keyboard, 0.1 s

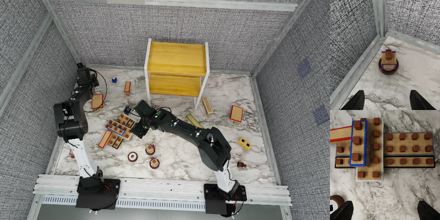R -121 870 382, -50 84 21, 44 3 90, 85. L -441 887 683, -36 58 74, 90 1 43, 60. Camera 981, 2 88 48, 100 -2 0

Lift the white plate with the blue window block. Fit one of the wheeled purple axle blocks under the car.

R> a10 f7 s5 q1 L> a1 f5 w4
